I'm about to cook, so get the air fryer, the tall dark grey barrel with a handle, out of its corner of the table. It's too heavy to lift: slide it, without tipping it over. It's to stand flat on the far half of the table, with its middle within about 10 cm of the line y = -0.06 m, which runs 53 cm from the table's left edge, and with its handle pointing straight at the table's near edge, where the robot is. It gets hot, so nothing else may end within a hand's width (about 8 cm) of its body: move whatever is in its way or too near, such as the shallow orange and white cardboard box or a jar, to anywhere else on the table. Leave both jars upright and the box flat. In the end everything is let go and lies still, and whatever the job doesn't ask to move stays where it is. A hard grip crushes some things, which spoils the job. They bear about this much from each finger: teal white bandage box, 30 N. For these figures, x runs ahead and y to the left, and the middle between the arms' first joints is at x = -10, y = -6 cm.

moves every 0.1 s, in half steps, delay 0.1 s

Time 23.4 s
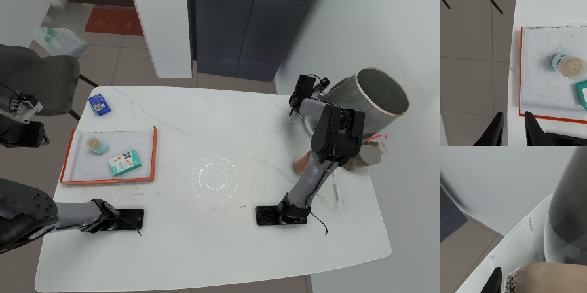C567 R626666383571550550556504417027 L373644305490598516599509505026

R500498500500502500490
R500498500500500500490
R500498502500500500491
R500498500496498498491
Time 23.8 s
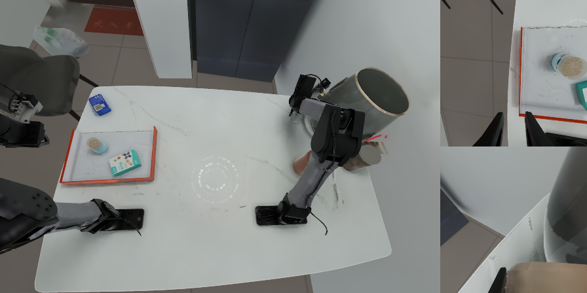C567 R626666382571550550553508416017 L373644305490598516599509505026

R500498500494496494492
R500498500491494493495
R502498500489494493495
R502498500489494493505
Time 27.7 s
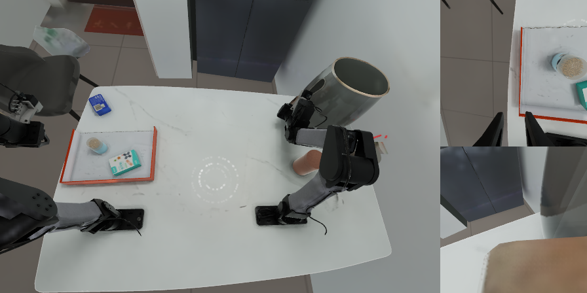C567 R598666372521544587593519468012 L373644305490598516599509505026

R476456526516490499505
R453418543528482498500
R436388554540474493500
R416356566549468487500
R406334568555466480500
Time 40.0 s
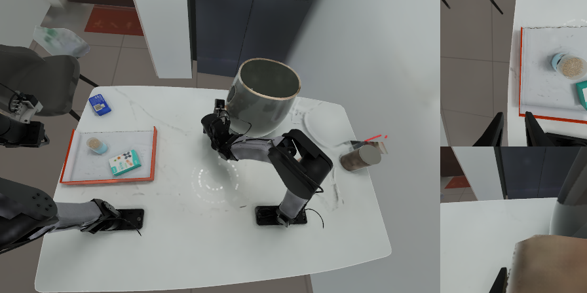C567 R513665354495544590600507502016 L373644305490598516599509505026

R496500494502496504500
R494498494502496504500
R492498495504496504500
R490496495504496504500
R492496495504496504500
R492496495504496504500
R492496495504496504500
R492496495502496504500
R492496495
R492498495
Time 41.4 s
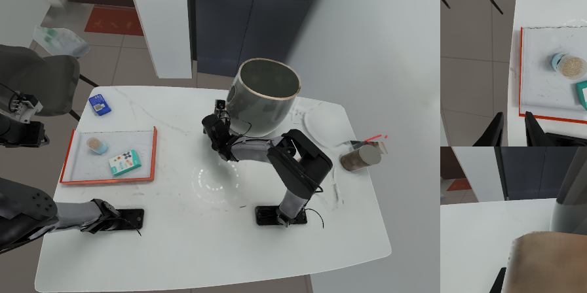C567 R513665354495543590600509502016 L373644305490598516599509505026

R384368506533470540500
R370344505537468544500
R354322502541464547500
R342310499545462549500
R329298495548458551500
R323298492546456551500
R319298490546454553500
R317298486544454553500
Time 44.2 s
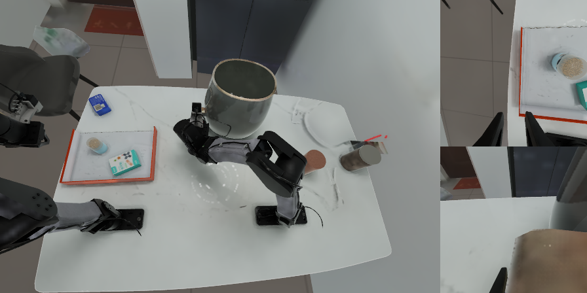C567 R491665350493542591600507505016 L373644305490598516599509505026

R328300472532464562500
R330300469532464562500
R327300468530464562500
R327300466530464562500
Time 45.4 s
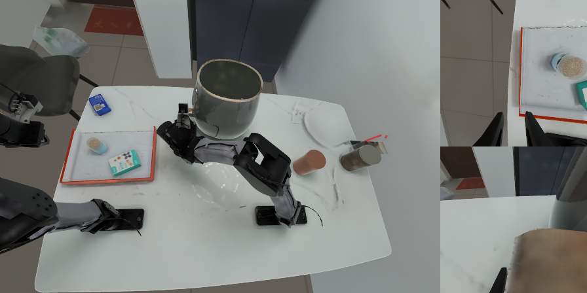C567 R480665348493541591600508504016 L373644305490598516599509505026

R359344467521472551500
R396386479515478539500
R429428487508484526500
R461466491503490514500
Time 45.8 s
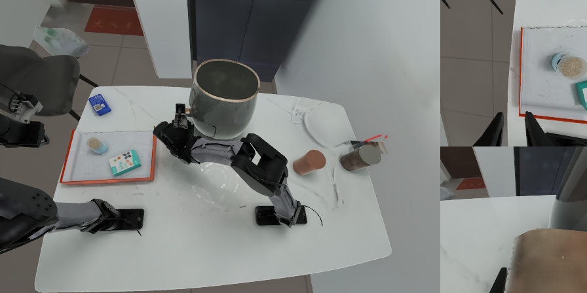C567 R478665348493541591600508504016 L373644305490598516599509505026

R494504496496496502500
R492504495496494502500
R490502495496494502500
R489502493496494502500
R489504493496494502500
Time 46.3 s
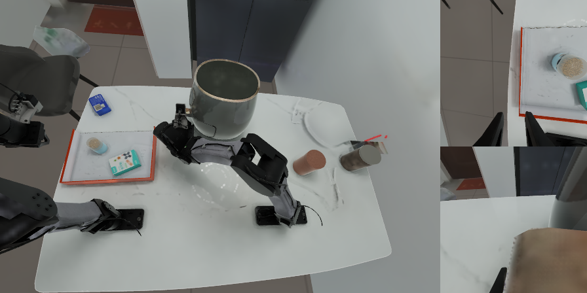C567 R478665348493541591600508504016 L373644305490598516599509505026

R489502493496494502500
R489502493496494502500
R490502495496494502500
R489502493496494502500
R492502495496494500500
R492502495496494500500
R466464494505490514490
R437426492514486527490
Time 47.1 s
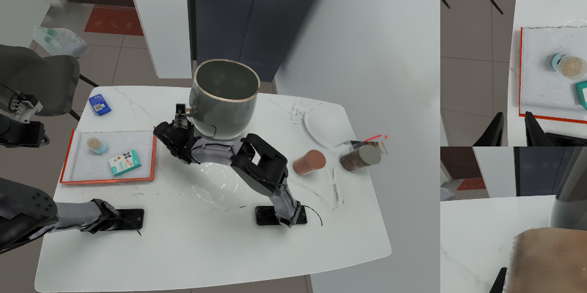C567 R478665348493541591600508504016 L373644305490598516599509505026

R419398487519482537490
R401370483521480545490
R386348476525476550490
R374326470528474556490
R373326462528470556490
R371328455530466556490
R382346446527460550490
R394364437525454546490
R394362421525444544490
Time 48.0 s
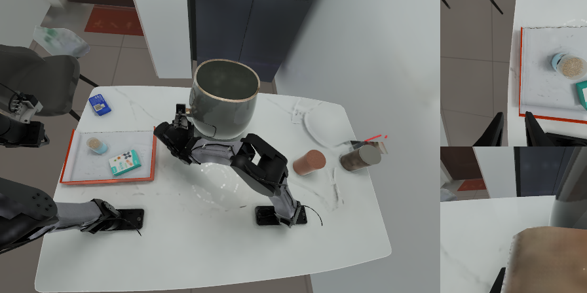C567 R478665348491540591599509505016 L373644305490598516599509505026

R396362409523436541490
R401362404523432537490
R407360402522428535490
R413360400524424534490
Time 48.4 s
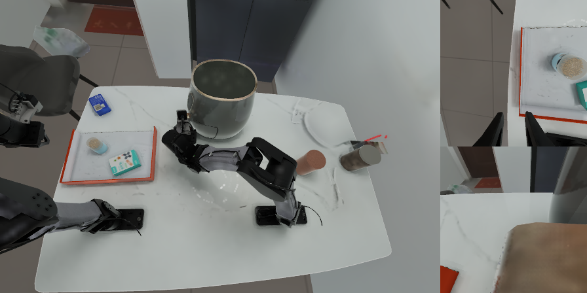C567 R477665341475539589597512521015 L373644305490598516599509505026

R419362399524422532490
R425362399526420532490
R429364399528418530490
R435366400528418530490
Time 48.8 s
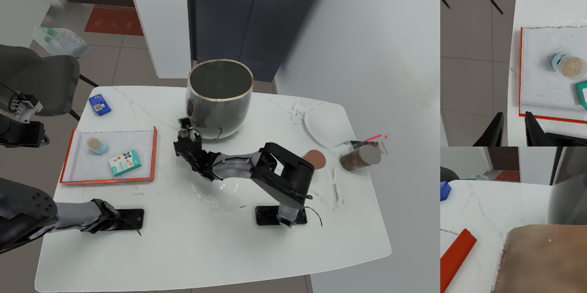C567 R479665331457541580590513542014 L373644305490598516599509505026

R441368402530418530490
R449370403530420530490
R455374401532418528490
R461380402532420528490
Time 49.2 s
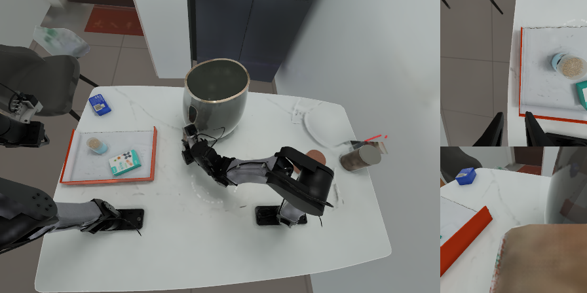C567 R482665323440542568579514560013 L373644305490598516599509505026

R465384404534420526490
R474390406534420526490
R482394407534420524490
R488400409534420524490
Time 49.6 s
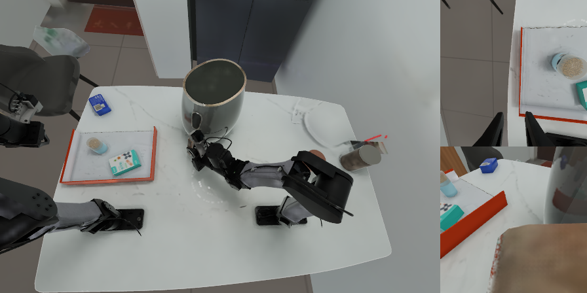C567 R488665316427543554565515575013 L373644305490598516599509505026

R494408412534424522490
R502414414534426522490
R508420417533428520490
R519428423531430518490
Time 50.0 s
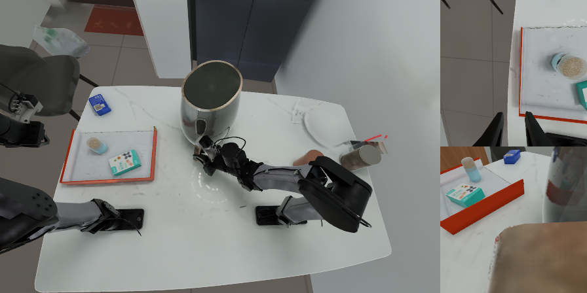C567 R494665309418543537548516586012 L373644305490598516599509505026

R525434430531434518490
R534440436529436516490
R538446441527436516490
R545452447525440516490
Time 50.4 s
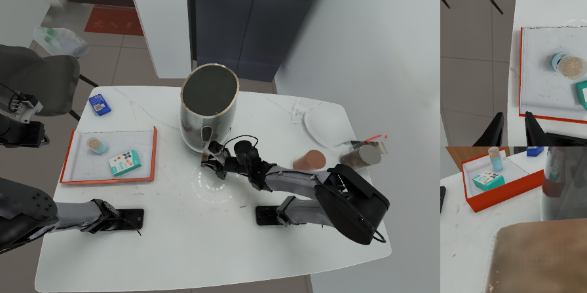C567 R501665303412544520530518594012 L373644305490598516599509505026

R547456451523442516490
R545458457523450516490
R542460463521458519490
R534464474519470515490
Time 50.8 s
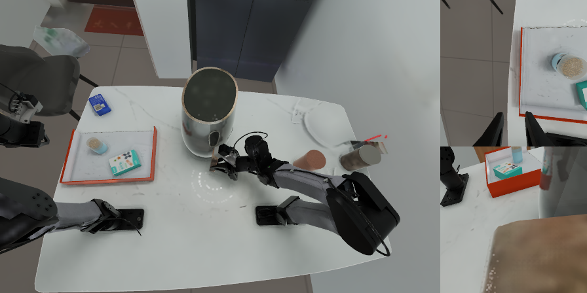C567 R509665299410543504513518597012 L373644305490598516599509505026

R531468484519478513490
R522474493517486509490
R518480503514494505490
R515488511514500501490
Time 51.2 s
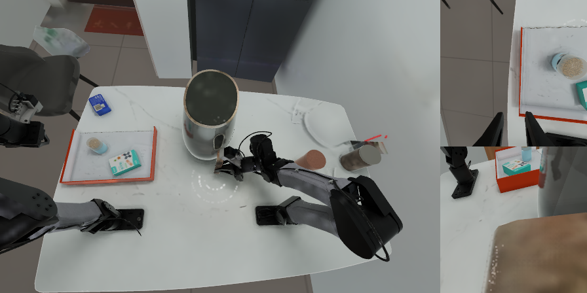C567 R512665297409542499507517598012 L373644305490598516599509505026

R517494517514504497490
R517494517514504497490
R517494517514504497490
R517494517514504497490
R517494517512504497490
R517494517514504497490
R517494517514504497490
R517494517514504497490
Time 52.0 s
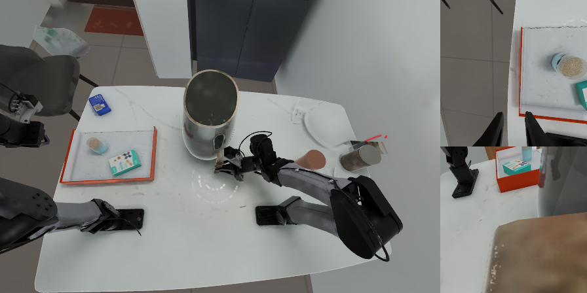C567 R513665297409542499507517598012 L373644305490598516599509505026

R517494517514504497490
R517494517514504497531
R517494517514504497531
R517496515508506497523
R517504513496508496500
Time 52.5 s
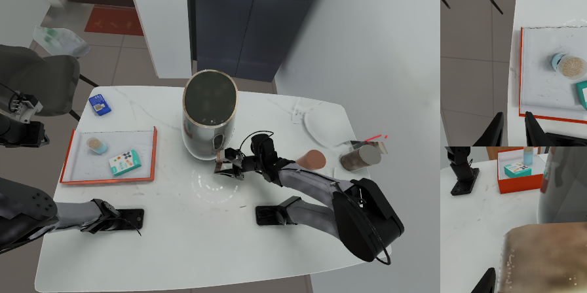C567 R513663298409541500504508600041 L373644305490598516599509505026

R513506507492508495500
R508506501490506497500
R516496495486502499500
R525488490482498503500
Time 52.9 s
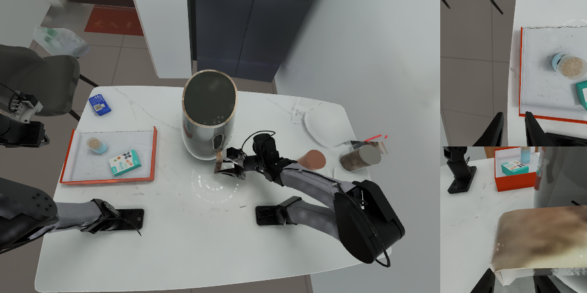C567 R515664298410543502506510599042 L373644305490598516599509505026

R545478489484496503500
R555466486490494505500
R566442473495492490500
R571426455496490476500
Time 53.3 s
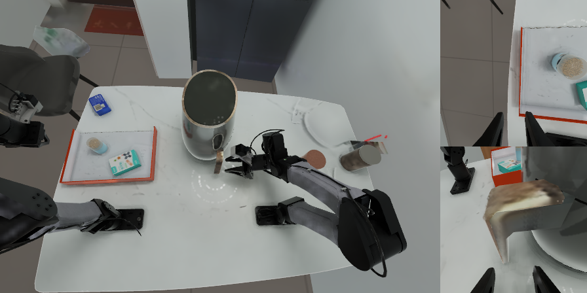C567 R523662300410544503510515598042 L373644305490598516599509505026

R576414437493488462500
R585420424487490453500
R583440416479494449500
R577452417475494452500
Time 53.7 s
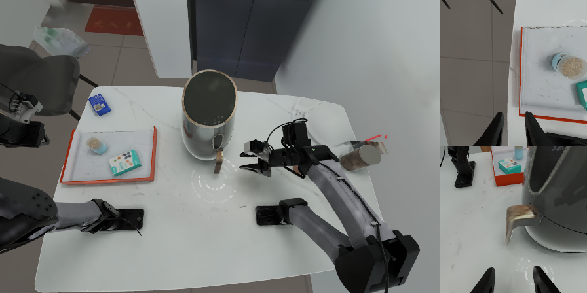C567 R534644298417555506511505599042 L373644305490598516599509505026

R553478430476494466500
R533496448478496477500
R518510463483496487500
R508506477487498493500
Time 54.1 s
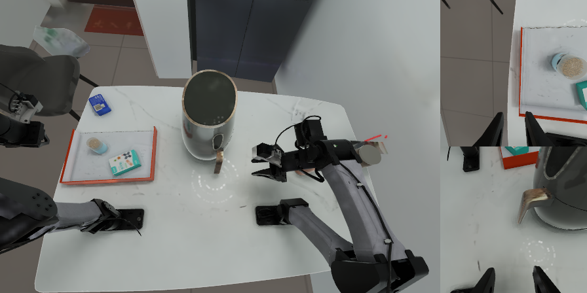C567 R541640291426567501510509599042 L373644305490598516599509505026

R505502486492498495500
R505500490494500496500
R504500494
hold
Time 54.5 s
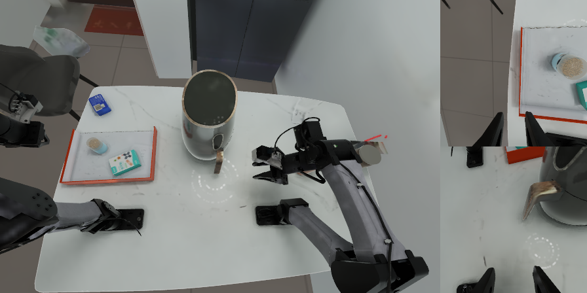C567 R541641288428569498510512599042 L373644305490598516599509505026

hold
R500496502
hold
hold
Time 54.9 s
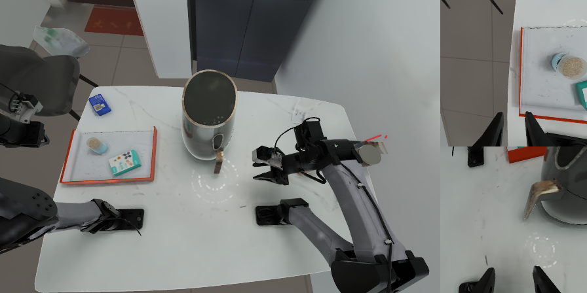C567 R542640288428570498510513599042 L373644305490598516599509505026

hold
hold
hold
hold
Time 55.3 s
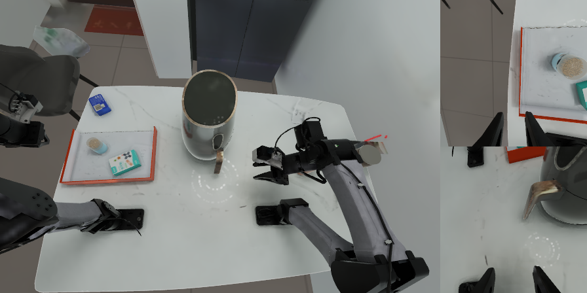C567 R542640288428570498510513599042 L373644305490598516599509505026

hold
hold
hold
hold
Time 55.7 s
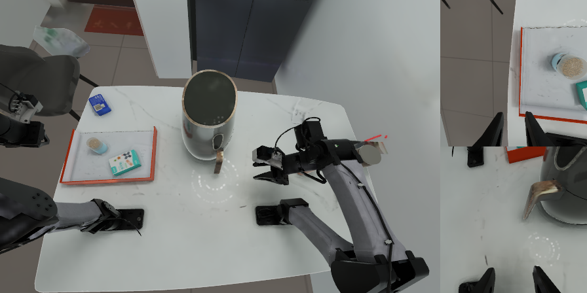C567 R542640288428570498510513599042 L373644305490598516599509505026

hold
hold
hold
hold
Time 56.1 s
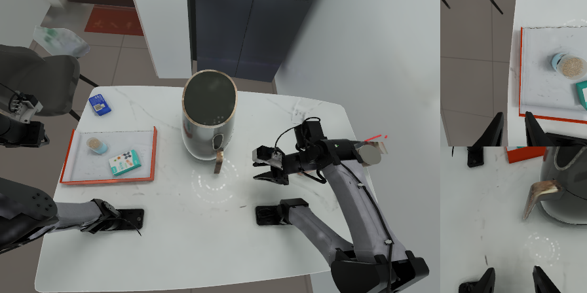C567 R542640288428570498510513599042 L373644305490598516599509505026

done
